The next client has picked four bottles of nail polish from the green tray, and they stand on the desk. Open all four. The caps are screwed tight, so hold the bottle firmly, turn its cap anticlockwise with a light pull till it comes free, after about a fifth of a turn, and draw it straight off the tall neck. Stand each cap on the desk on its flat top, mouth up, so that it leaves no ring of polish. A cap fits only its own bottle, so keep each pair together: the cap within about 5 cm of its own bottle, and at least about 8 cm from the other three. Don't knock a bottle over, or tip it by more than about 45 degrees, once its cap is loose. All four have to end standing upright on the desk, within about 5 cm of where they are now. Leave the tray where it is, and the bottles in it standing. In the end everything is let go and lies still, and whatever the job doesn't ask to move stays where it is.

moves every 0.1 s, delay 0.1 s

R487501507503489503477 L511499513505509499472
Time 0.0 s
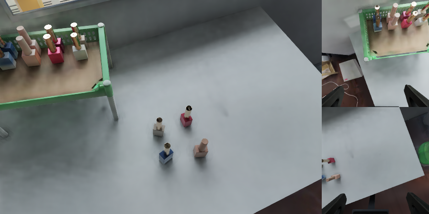C561 R587583317496591540600502504092 L411582309495588547600503506092

R474503515507479505477 L521498527510517498472
R454514517507466509488 L545508537512530496485
R438522516507457512500 L565517542512539494500
R429526510508452514500 L579523538512545493500
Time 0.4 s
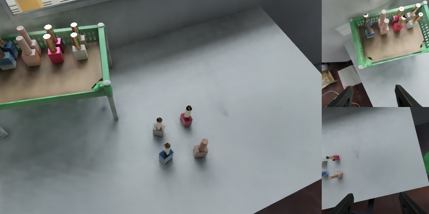C561 R578588320482590540596507527069 L420585316507585551599501485064

R426525506510450516500 L584521534513546492500
R426523499512450518500 L586520524514546491500
R426520494513450520500 L589519517515546490500
R427518486515451522500 L590519505515546489500
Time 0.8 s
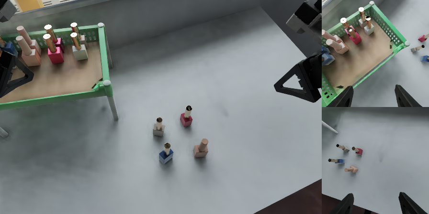C561 R561598320457585530576516563069 L442594322532581548586497449064

R428516480516452524500 L590518497515546488500
R433514471516454526500 L588517486515546486500
R436511466516455527500 L586516479516546485500
R450512464510465523500 L583517476517544484500
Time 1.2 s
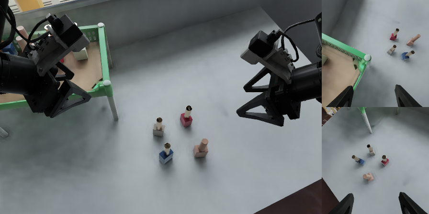C561 R540609312430570510531518593069 L471605317560573533550497414064

R462513464504473519500 L582517477517543483500
R477506475501484513500 L578525481516539483500
R486499486500490510500 L576531484514537483500
R491494493500494508500 L565540482509530487500
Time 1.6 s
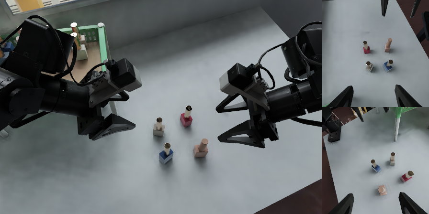C561 R533614305422563498511517598069 L491615310576564515518501402064

R492494493499496507500 L557545480505524489500
R493494493498496506500 L538535480502517492500
R494495492497497506500 L524525482499512494500
R495496492497497504500 L513508489500507495500
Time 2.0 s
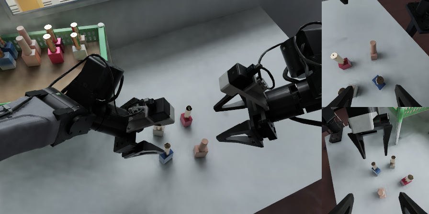C561 R532613305420560497508516598069 L506633304579561498497501400064

R496498494497498503500 L509499492501506495500
R498499496 L507498491500505496500
R500501497 L506499491499505496500
R501501498 L506499490499505496500
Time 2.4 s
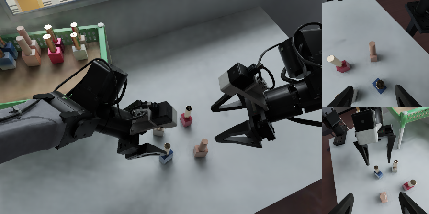C561 R531612304418557495505517598069 L507633305580559499496503400064

R501501498 L506500490498505497500
R501501498 L504500491498505498500
R501501499 L503500494499503498500
L501500497
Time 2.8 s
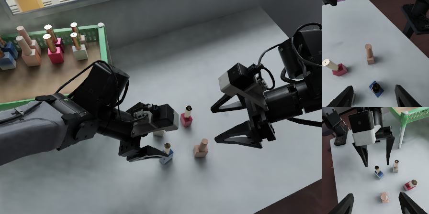C561 R531612304418557494505518598069 L508633302582557495493502400064

hold
hold
hold
hold
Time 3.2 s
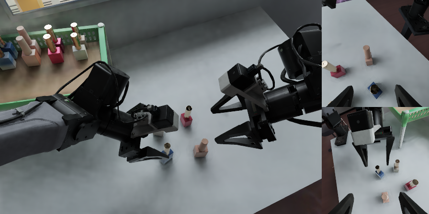C561 R531612304418557494505518598069 L508633302582557494492502400064

L504506503502500499482
L507510506503499498482
L507519503501499500490
L504523499498499502500
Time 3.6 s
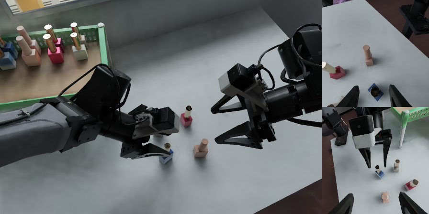C561 R531612304418557494505518598069 L509636302583556494491503400046

L502516500
L501508502
L500501504
L500500504
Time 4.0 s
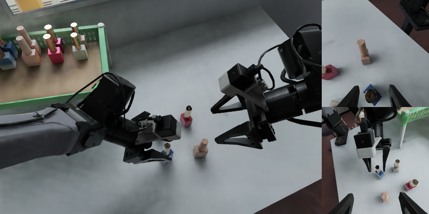C561 R531612304418557494505518598069 L510640301582557493490502401046

L500501503
L499501503
L499501503
L499501503
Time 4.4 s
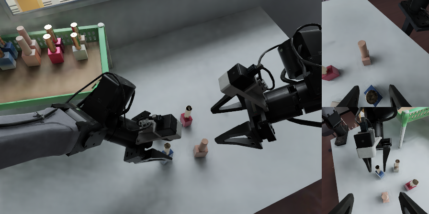C561 R531612304418557494505518598069 L510640301582556493490502401046

L499501503
L499501502
hold
hold
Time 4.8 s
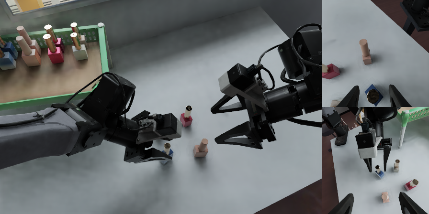C561 R531612304418557494505518598069 L510640302582557494492501400046

hold
hold
L500499500501501500460
L500499500500501500460
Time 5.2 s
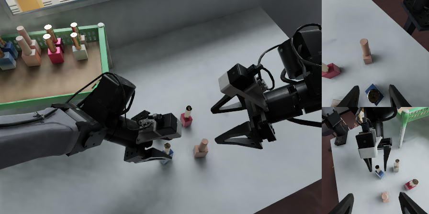C561 R531612304418557494505518598069 L510640302582557494492501400025

L500499500500500500475
L500499500500500500487
L500500500500500500487
L500499500500501499487
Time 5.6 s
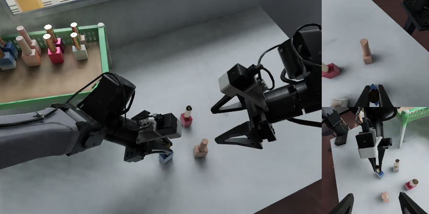C561 R531612304418557494505518598069 L510640302582557494492501400014

L495498491496502503490
L490496481491504506490
L485474471491509506490
L482452462491514505490
R498497502499501500500 L485428460495517501490
R497495505498502500500 L490412462500518495490
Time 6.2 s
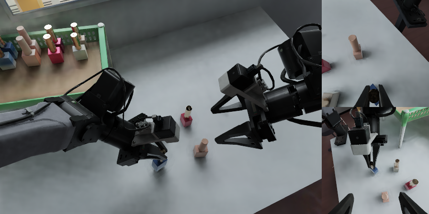C561 R531612304418557494505518598069 L506633296576563485485495401014

R483485512504495505500 L496421469502516493490
R470474518511488510500 L499437473503513493490
R459482504515478517500 L500462479500509495490
R455494486516471524500 L499476483499506497490
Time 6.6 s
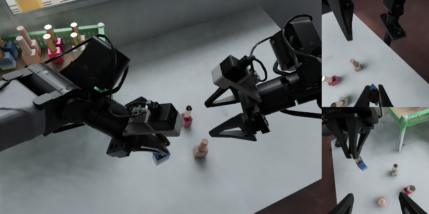C561 R525609308417555489497515599069 L507614291578560480474502404014

R460510466513468526500 L498481487498504497490
R465519454510467527500 L500480489499504496490
R480523458505474523500 L501479491500504495490
R490521467502480519500 L501479492501504495490
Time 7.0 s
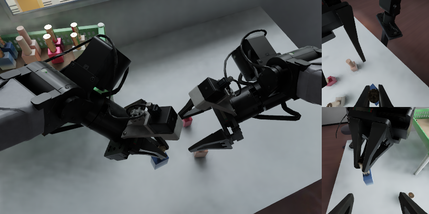C561 R514617297415540465464505593069 L506614290577560478473500404014

R495512486501491514500 L501481493501503495490
R494506497499497510500 L501487494500502496490
R488498496499500508500 L501494496
R481496495500500507500
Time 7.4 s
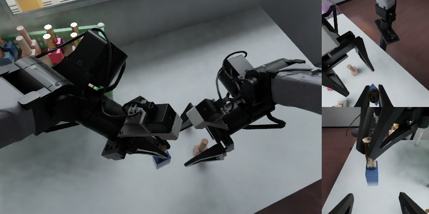C561 R512622296415534460458500591069 L506609288579557477470502405014

R479496487499499505500
R479492484499499505500 L500502502
R485488485500499505500 L500502502
R490487486500498505500 L500502502
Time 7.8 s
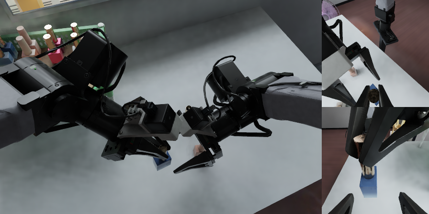C561 R506624291415533458456502590069 L506609288579557476470502405014

R495488491501499505500 L500502502
R498491493500499504500 L500502501
R499490494500499504500 L500502501
R499490494501499504500 L500502501
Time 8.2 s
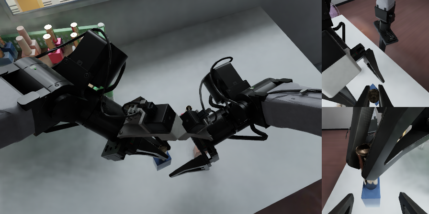C561 R505624290415532458456503590069 L506609288579557476470502405014

R499490494501498505500 L500502501
R499490494501498505500 L500502501
R499491494501498504500 L500502501
R500493496501499503500 L500502501
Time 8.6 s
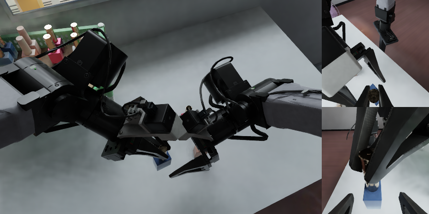C561 R505622289415531457456502590069 L506609288579557476470502405014

R500496497
hold
hold
hold
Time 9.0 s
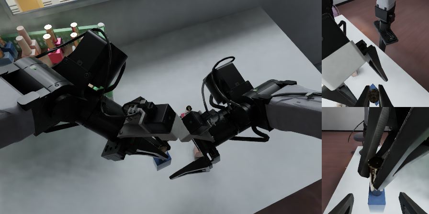C561 R505621289415529457455500589069 L506609288579557476470502405014

hold
R500501500499500500460
R500501501500500500460
R500501500500500500460
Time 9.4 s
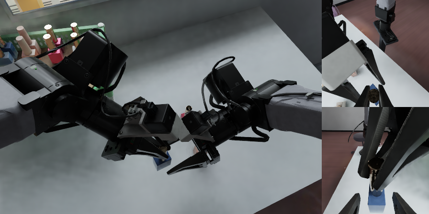C561 R505621289415529457455500589040 L506609288579557476470502405014

R500501500500500499469
R500501500500500499479
R500501501500500499480
R500501501500500500480
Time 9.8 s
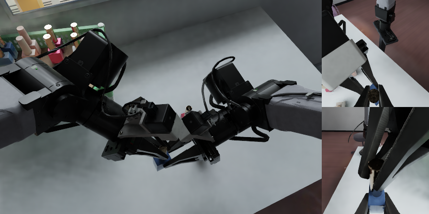C561 R505621289415529457455500589020 L506609288579557476470501405014

hold
R492493518502516501490 L502498508501491500490
R485485535504531503490 L505497516501483500490
R491488533503543502490 L504496515501477499490
R495490531502550501490 L502494514504473499490
R500493529501555501490 L501494511504471499490
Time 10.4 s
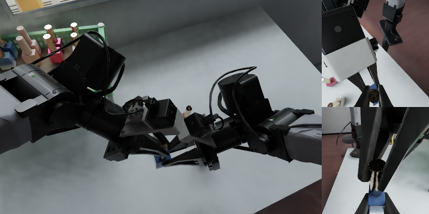C561 R505621289408530476475501597020 L506610289580557483481498402014

R505496532500559501490 L500493513504470499490
R510496535500561502490 L499493517504468499490
R515497536500562502490 L498493518504468498490
R510496523501551502490 L499493512504472498490
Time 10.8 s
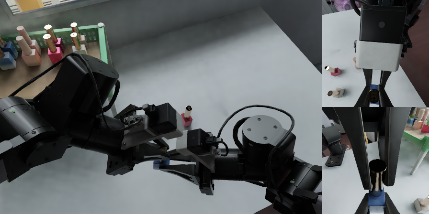C561 R505622287407531522524502597020 L506610289580559504506498400014

R505496510501541502490 L499493507504476497490
R503493507503528503490 L496496502503483500490
R502491507504518503490 L494499500501489502490
R504490511505511503490 L496481503502492502490
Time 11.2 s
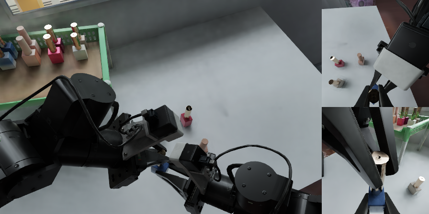C561 R504623285417533545548503588020 L506609287578561515521497402014

R503490511505508502490 L496465504503494501490
R503491511505507502490 L499450507505495498490
R503491510505506502490 L500448507506495496490
R502490509505505503490 L499462505506496497490
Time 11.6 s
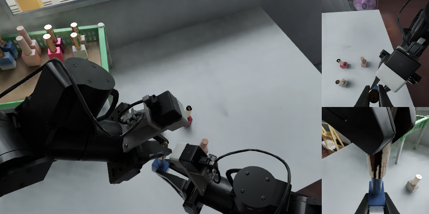C561 R504623285418533546550503586020 L507598288579559517523498403014

R502490509505505503490 L498475504504496498490
R502489510505506503490 L496487502503497500490
R502488509504506504490 L496489501502497500490
R507483519504516510490 L492489497497496499490
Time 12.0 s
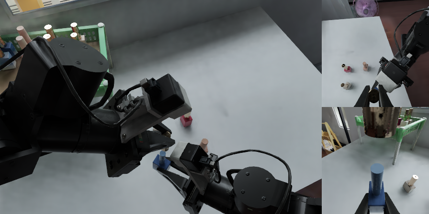C561 R505623287420532550553501585020 L507593288579558518523499403014

R513478529504527515490 L488489494492494497490
R518497529501537514490 L486494494480488495490
R522518526497544512490 L485497495470484492490
R522538519496545508490 L487504497462479492490
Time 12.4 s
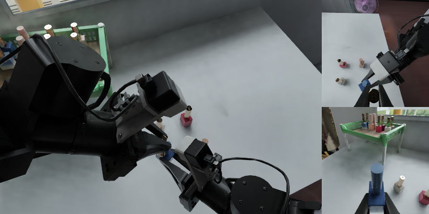C561 R506623291430527566569501573020 L505593287578560515528487405014

R522545517497545507490 L490511496458478494490
R511536514499535510490 L492518493454478495490
R496523511502525514490 L492525494451478497490
R493515509503516514490 L492530495449477499490
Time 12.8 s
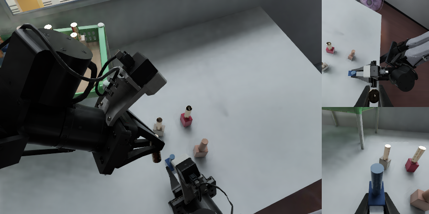C561 R510645292459533585589496545020 L502595287580560507546447429014

R497517507502511510490 L492530494449477500490
R502515506501508506490 L492527494452478500490
R502513505501506504490 L491525494454478501490
R500506505501505504490 L492522497465483501490
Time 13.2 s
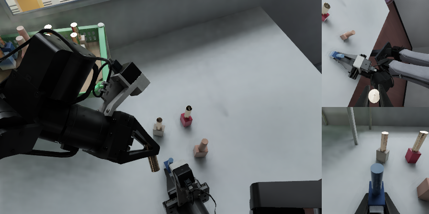C561 R510652293463531588592498539020 L500602287579561496557423471014

R499503504501504504490 L492519498476488502490
R500503503500503502490 L494514498486493502490
R500503503500503501490 L495511497491496501490
R501503503 L495510497494498501490
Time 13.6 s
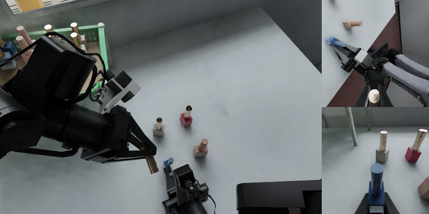C561 R509652293463530588592499538020 L499604287579560492559420490014

R501503503 L495510498495498501490
R501503502 L495511498496498502490
R502503502 L495511498497499502490
R502503501 L496509499
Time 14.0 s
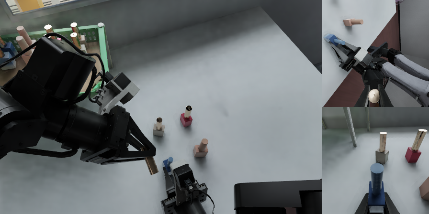C561 R509652293465529589593501537020 L499605286579560491560420493014

R502503500 L498505500
R502503500 L499502500
R502503500
R502503500
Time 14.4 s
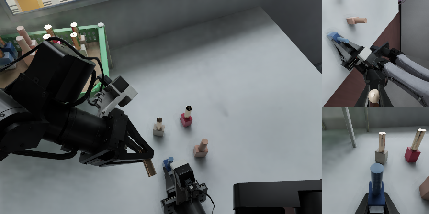C561 R509652294465528589593502536020 L498606286579561491561421494014

R502503500
R502503500
R505506500499501495540 L501499497489495500490
R509509500499502493540 L502498495478490500490
R516504495499502489530 L504497495467485501490
R520494491500503489500 L505495496461482502490
R521477485499503493500 L508492500459481501490
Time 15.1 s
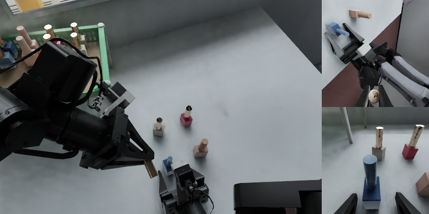C561 R511653293469532589594495534059 L498608285579560485561424521014

R520463480499503499500 L510486505459480500490
R520452476496504514500 L512491508460480500490
R523452473493505524500 L512499508460481500490
R521454470487502534500 L511510506460482501490
